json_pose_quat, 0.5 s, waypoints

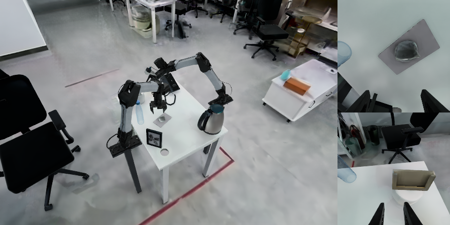R 356 71 202, 10 85 -52, 99 -12 0, 28. L 106 114 120, 0 2 -100, -36 -93 -2, 74. Camera -739 539 1116, 59 -36 -73, -52 -86 1
{"right": {"position": [0.356, 0.071, 0.202], "rotation": [0.328, -0.651, -0.578, -0.367], "gripper": 0.028}, "left": {"position": [0.106, 0.114, 0.120], "rotation": [0.011, -0.983, 0.182, 0.004], "gripper": 0.074}}

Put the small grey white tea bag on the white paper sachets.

{"right": {"position": [0.357, 0.072, 0.200]}, "left": {"position": [0.106, 0.114, 0.124], "rotation": [0.007, -0.983, 0.182, 0.002], "gripper": 0.075}}
